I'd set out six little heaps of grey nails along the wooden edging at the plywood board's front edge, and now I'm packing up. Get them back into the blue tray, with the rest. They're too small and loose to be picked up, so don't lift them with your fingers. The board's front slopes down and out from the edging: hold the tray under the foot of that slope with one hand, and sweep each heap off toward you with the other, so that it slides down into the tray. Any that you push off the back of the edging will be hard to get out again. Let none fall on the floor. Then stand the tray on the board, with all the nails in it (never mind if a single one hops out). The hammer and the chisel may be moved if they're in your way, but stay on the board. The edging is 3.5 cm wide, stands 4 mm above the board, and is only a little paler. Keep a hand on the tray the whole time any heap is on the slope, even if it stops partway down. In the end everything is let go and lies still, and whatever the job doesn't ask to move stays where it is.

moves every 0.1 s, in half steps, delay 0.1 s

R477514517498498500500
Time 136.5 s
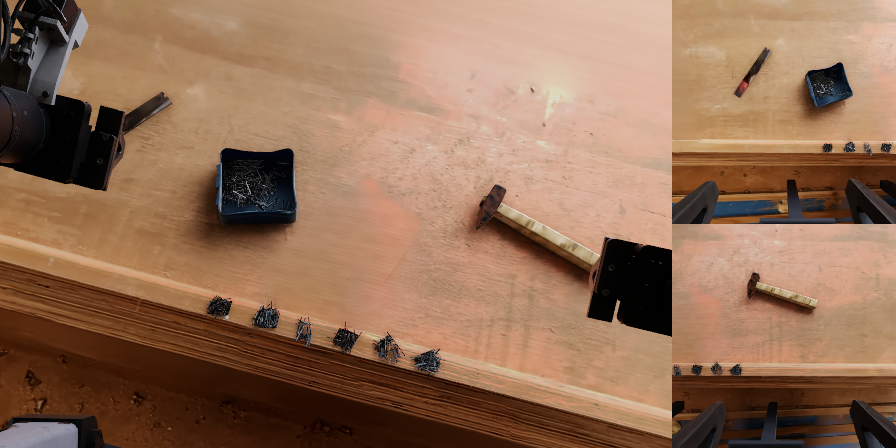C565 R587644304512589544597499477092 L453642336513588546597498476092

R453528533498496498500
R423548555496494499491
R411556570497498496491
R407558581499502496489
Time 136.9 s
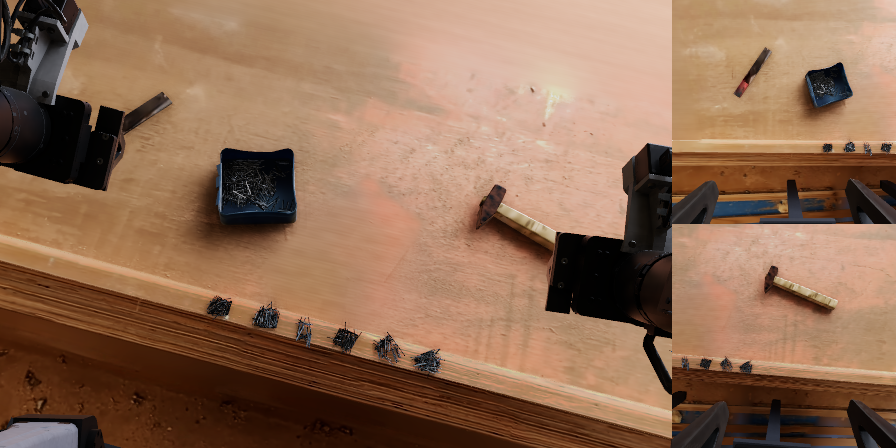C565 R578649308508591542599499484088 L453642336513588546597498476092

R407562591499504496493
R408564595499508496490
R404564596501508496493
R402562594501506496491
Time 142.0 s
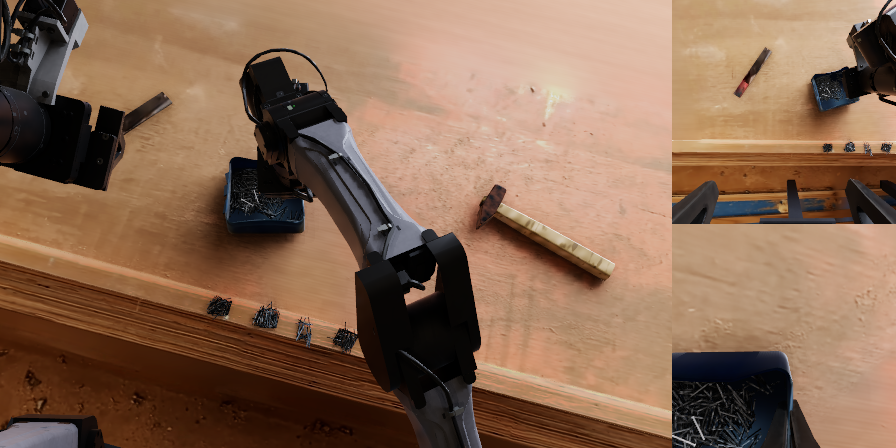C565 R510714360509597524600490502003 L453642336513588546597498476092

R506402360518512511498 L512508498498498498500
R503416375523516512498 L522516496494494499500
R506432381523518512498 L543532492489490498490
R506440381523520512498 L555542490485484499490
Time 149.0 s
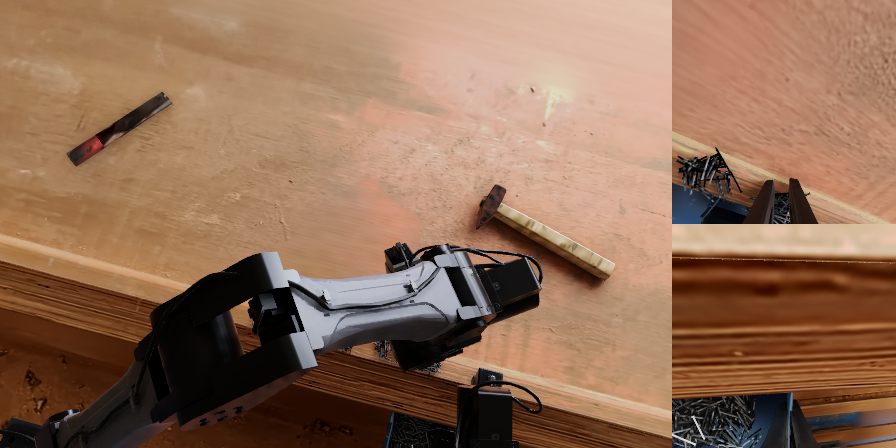C565 R565736276514595526597492475003 L550718308508600506593490536012

R496502503 L494506501
L494506501
L494506501
L494506501
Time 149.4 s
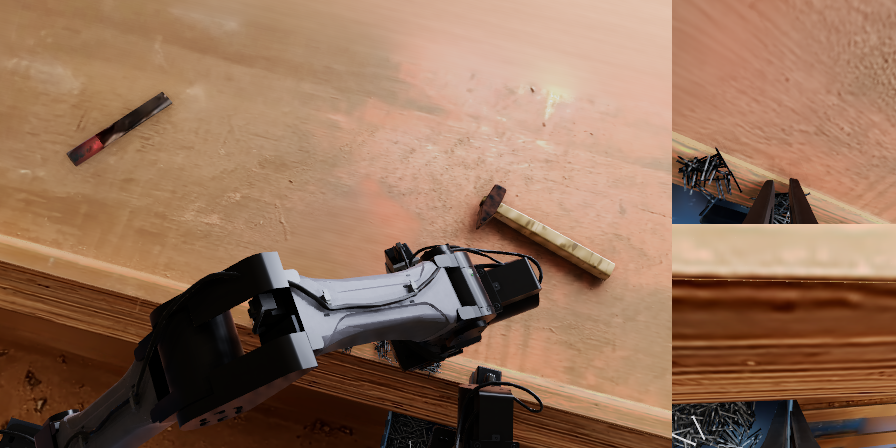C565 R564736277513595528597494476003 L550718308508600506593490536012

L494506501
L502504489
L508504478
L512504467
L518504454496500501500
L520506445487500498500
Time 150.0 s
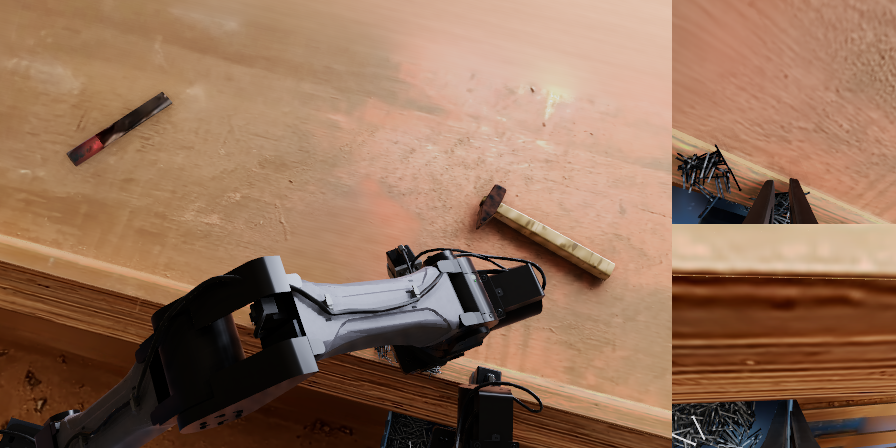C565 R564736277513595528597494476003 L550718307508599508593490535012

L515506442479498498500
L507506442473498497500
L502506436467498496500
L501504441469500498500
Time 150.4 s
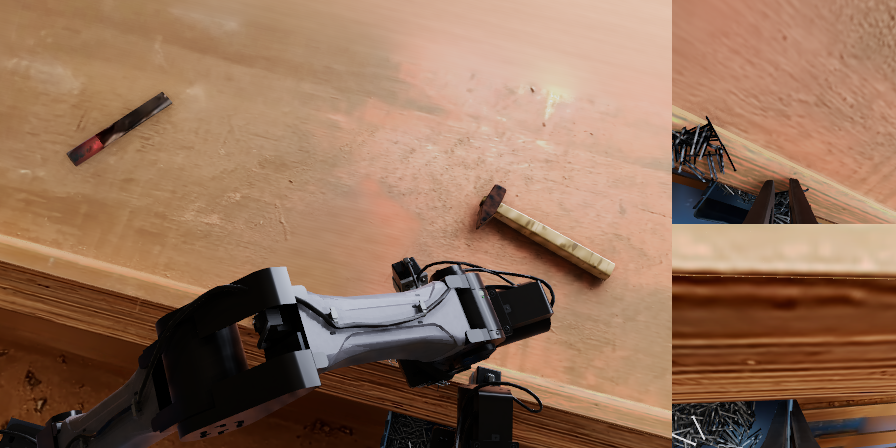C565 R564736277513595528597494476003 L552718303508599506593490536012

L498500445473502499500
L497480452478502500500
L495462454478502500500
L493440475480502502500
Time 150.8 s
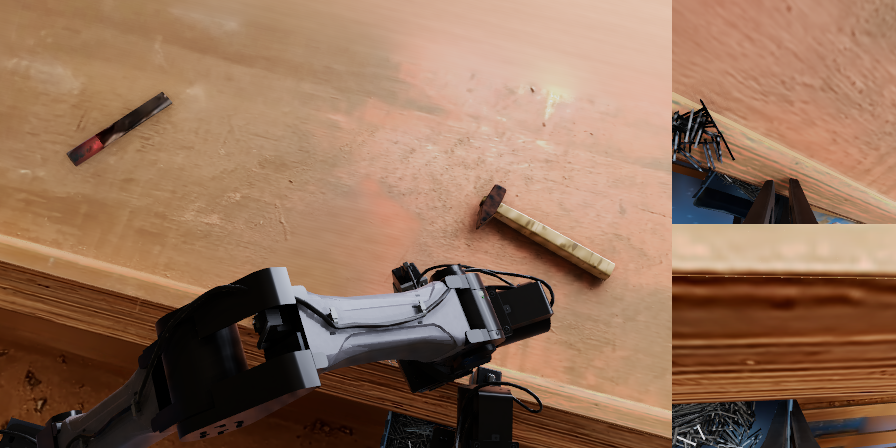C565 R564736277513595528597494475003 L552718301510600501593490536012

L492420500486500501500
L477418541498500498500
L455430572510500500500
L434448580515500501500
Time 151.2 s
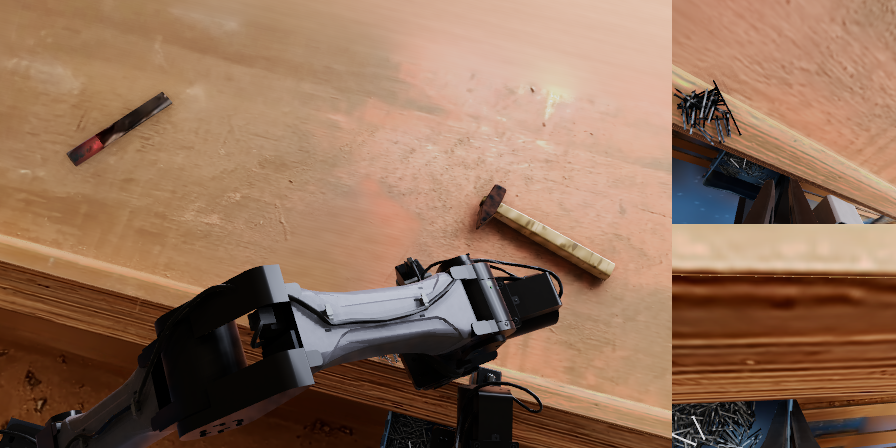C565 R564736277513595528597494475003 L552714302508600498593493537012

L429456577518502501500
L443464552514506497500
L465470539511508492500
L487466527508508490500
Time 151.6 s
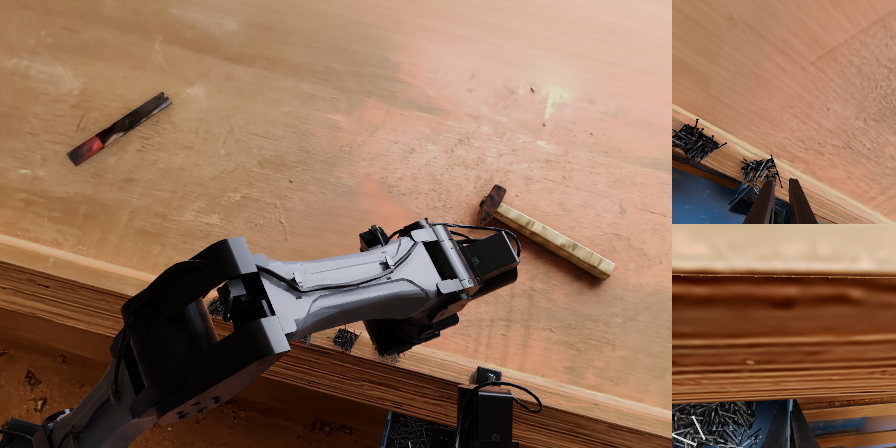C565 R564736277513595528597494475003 L540714312503600503592496538012

L501460518506506489500
L511454514506504487500
L510454512506504487500
L508454511506502489500
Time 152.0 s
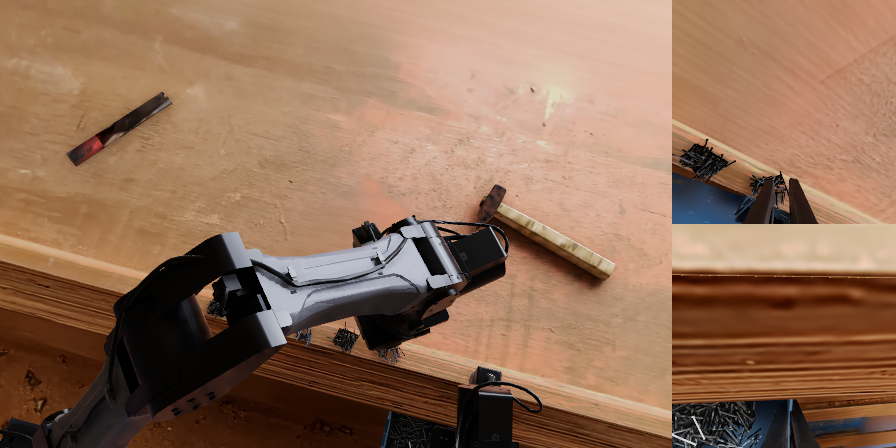C565 R564736277513595528597494475003 L538715313503600504593496537012

L506454511504502489500
L506460509504502491500
L503474506503502493500
L500490502
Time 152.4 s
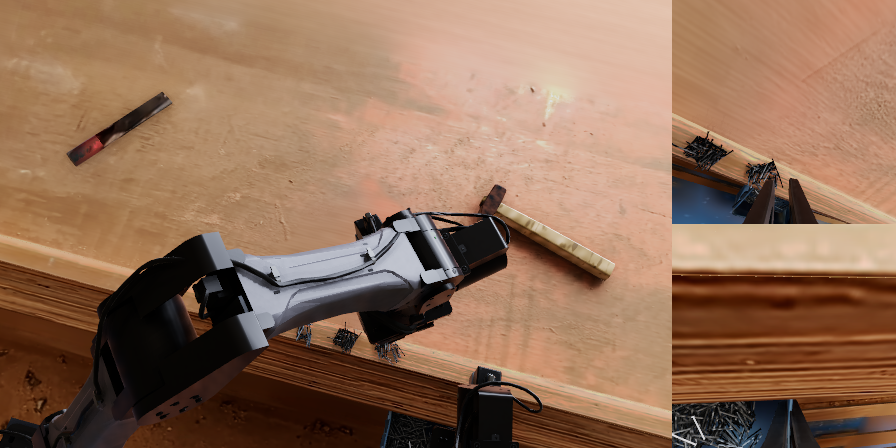C565 R564736277513595528597494475003 L539710314507600506593491536012

hold
hold
hold
R483500505 L491522496
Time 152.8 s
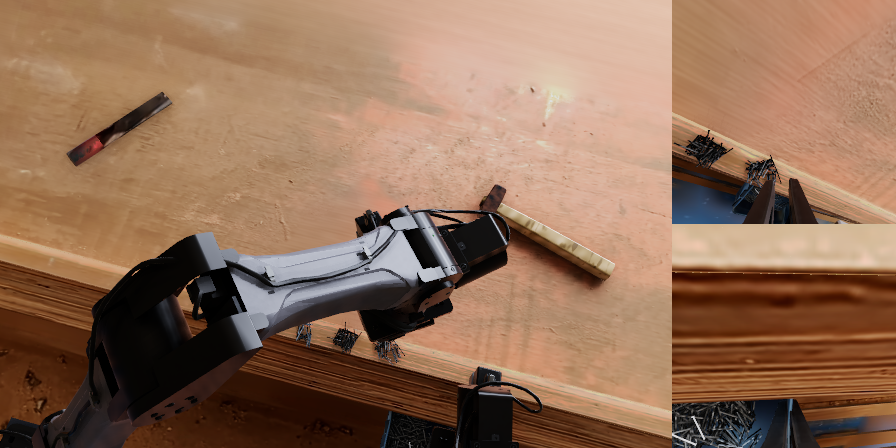C565 R564736277513595527597494475003 L539709315508599507593490535012

R465500511 L481542495
R444500515 L478548494
R441498519504508497498 L487540496
R449496522506514497498 L504524501501500494500
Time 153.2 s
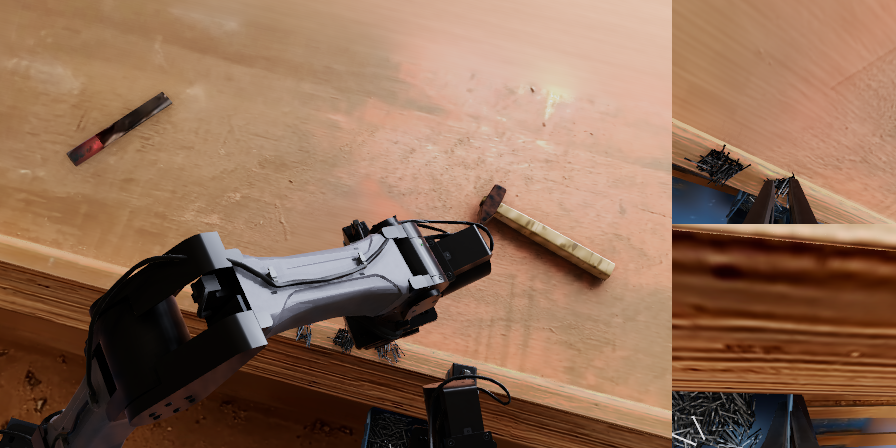C565 R556736277510596526598495483003 L535715313505600505593494535012

R464496523507520497498 L508516500503500493500
R487496519509520496498 L508512500501500494500
R503496514507518497498 L502512498
R512498510507512497498 L508508486
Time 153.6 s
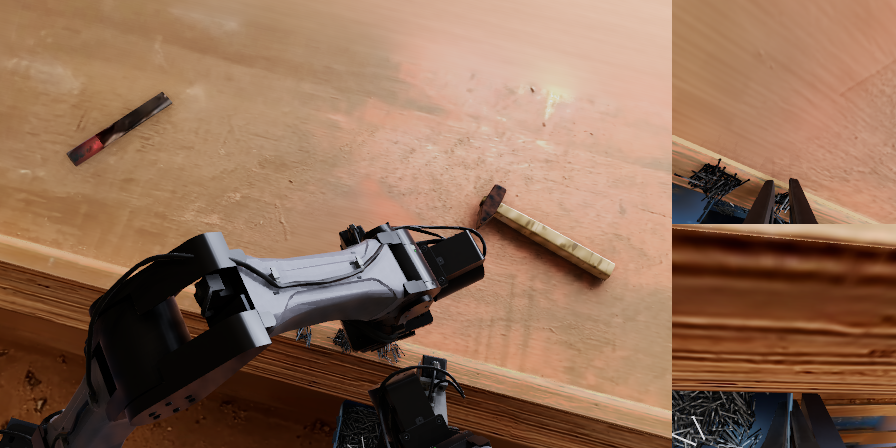C565 R548736279510596525598495480003 L535718313506600506593492535012

R512498508507508495498 L514506475
R512498508507506495498 L517504462
R512498508507506495498 L519504452495498497500
R509498506505504495498 L518504444487498496500
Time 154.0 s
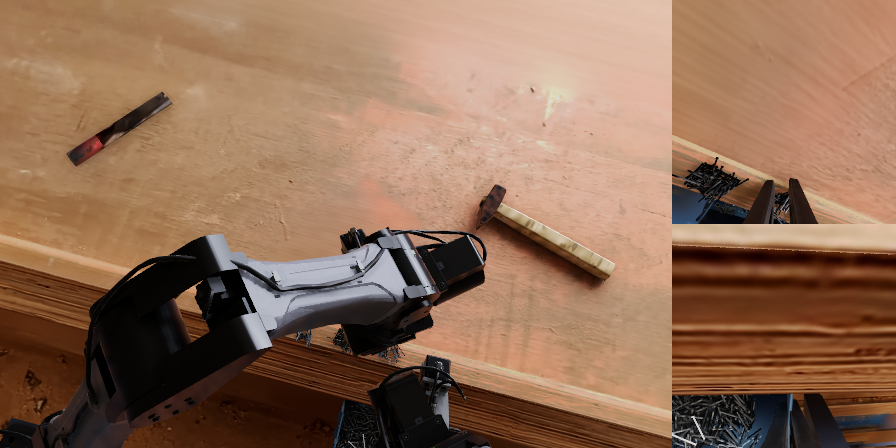C565 R549736280511596526597495477003 L536718312507600506594491534012

R507500505 L514506442479496496500
R503500504 L507506442469496496500
L500506437462496495500
L497502443469496498500
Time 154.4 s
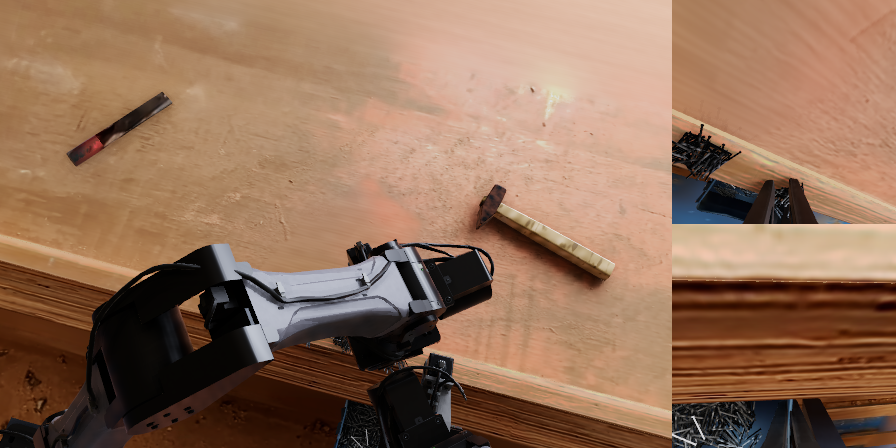C565 R550735281513595528597494475003 L538718306510600500594491534012

L493500454476496501500
R501502496 L490480467482496503500
R501502496 L489462476486496503500
R501502496 L489440496491496504500
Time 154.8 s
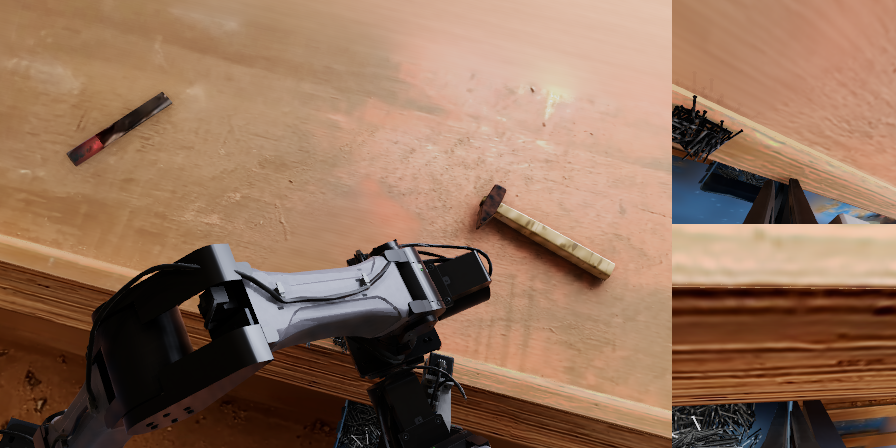C565 R550735281513595528597494475003 L538718302510599492594493535012

R501502496 L495424515492496501500
R501502496 L472434544505490503500
R501502496 L440452558516484509500
R501502496 L421480554519486515500
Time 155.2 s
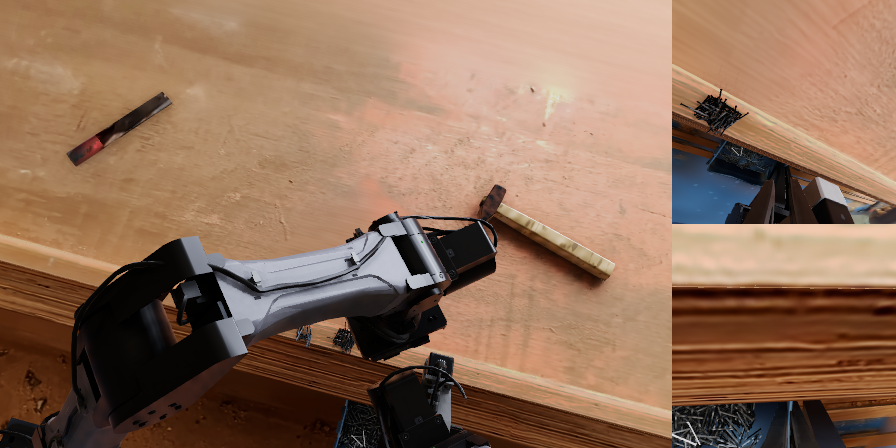C565 R550735281513595528597494475003 L538709306512599492592491537012

L414502549521488516500
L426522537513492516500
L442526529508496511500
L474516521507500505500
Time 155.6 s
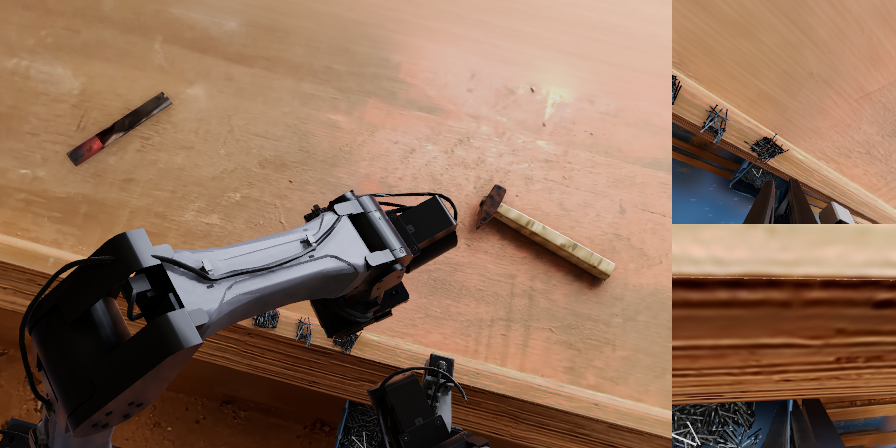C565 R550736281514595528597494475003 L525707315506600502590494544012

L492508512
L503502506
hold
hold
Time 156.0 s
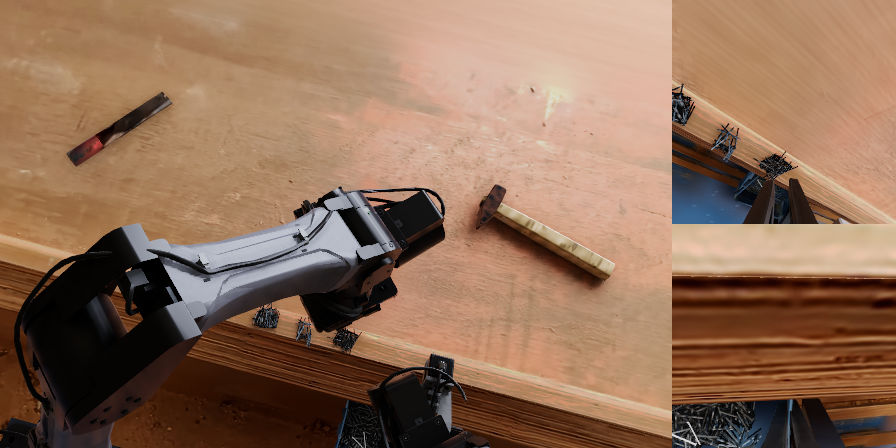C565 R550736281514595528597493475003 L522708317505600503590494544012

hold
hold
hold
hold
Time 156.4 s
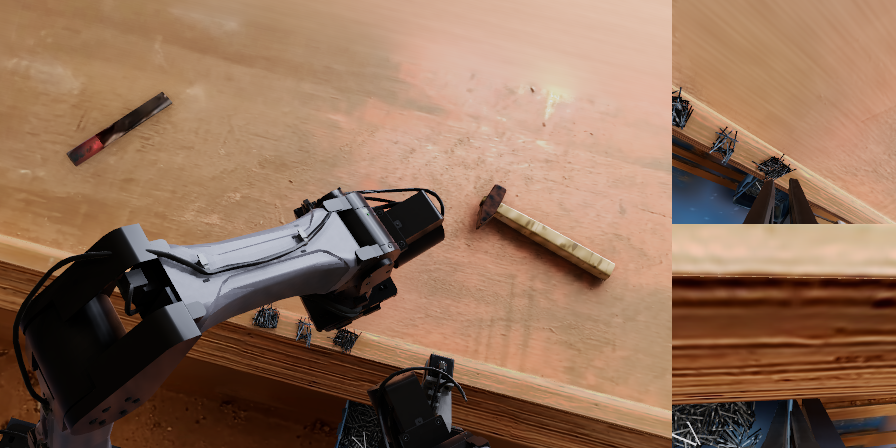C565 R550736281514595528597493475003 L522708317505600505590493544012

hold
R483500505 L499524496
R467500508 L499548492
R446500516 L497556493
R431492531505506503498 L501552494
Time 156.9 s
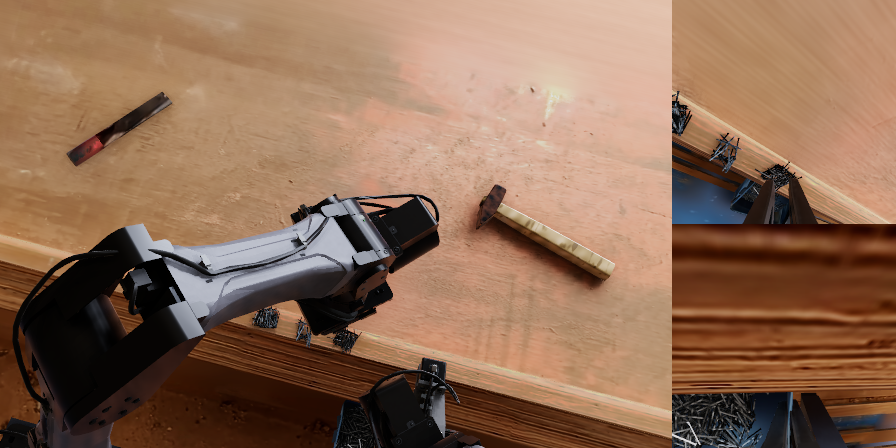C565 R548737279513596526597492479003 L521712316505600505590494544012

R434488537507510503498 L508542499
R447488532506512501498 L508536499
R475492519504514499498 L507528497
R494494509504512497498 L503526495
